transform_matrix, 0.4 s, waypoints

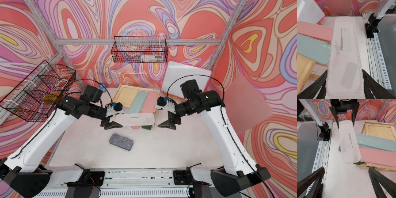R 223 -119 323, 7 76 -64, 100 -7 2, 93. L 234 86 277, 5 -73 -68, -100 -5 -2, 69. Camera -50 -59 795, 63 0 -77, -1 -100 0
right matrix: 0.032 0.997 0.065 0.223 0.640 -0.071 0.765 -0.119 0.767 0.017 -0.641 0.323; gripper: 0.093
left matrix: 0.019 -0.998 0.052 0.234 -0.683 -0.051 -0.729 0.086 0.730 -0.022 -0.683 0.277; gripper: 0.069

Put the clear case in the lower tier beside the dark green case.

right matrix: 0.038 0.999 0.032 0.215 0.626 -0.048 0.779 -0.116 0.779 -0.010 -0.627 0.326
left matrix: 0.015 -1.000 0.013 0.223 -0.655 -0.020 -0.756 0.081 0.756 0.003 -0.655 0.287; gripper: 0.028
